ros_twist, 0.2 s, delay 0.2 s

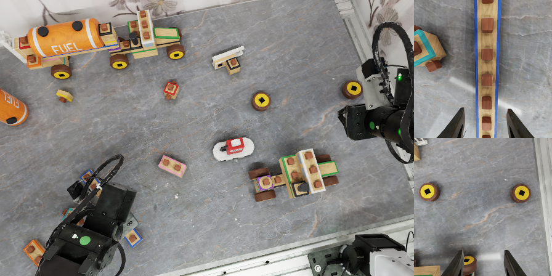R 309 -352 155, 49 -3 -87, -6 -100 0, 47. L 208 217 49, 23 13 -96, 46 -89 -1, 50. Camera 162 7 759, 26 -6 -96, -22 -98 0

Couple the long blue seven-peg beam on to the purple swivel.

right_twist: {linear: {x: 0.003, y: 0.001, z: 0.001}, angular: {x: 0.00, y: 0.00, z: 0.00}}
right_gripper: {position: 0.047}
left_twist: {linear: {x: -0.003, y: 0.008, z: -0.033}, angular: {x: 0.00, y: 0.00, z: 0.00}}
left_gripper: {position: 0.051}
